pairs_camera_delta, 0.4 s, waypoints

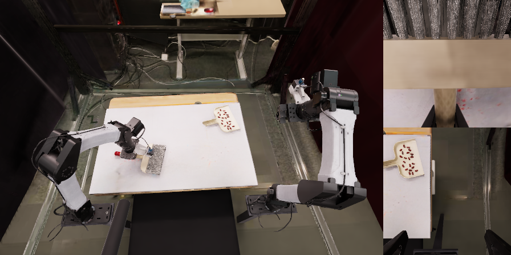R 380 -44 737, -1 11 99, 100 -6 2, 95. L -292 144 973, -2 54 84, -14 83 -54, 20. Camera 920, -1 -52 -85

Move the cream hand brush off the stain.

R: position x=+0 y=+0 z=+0 | L: position x=+0 y=-43 z=-32 rotation rx=+0.7 ry=+0.4 rz=-0.5 grip=-20
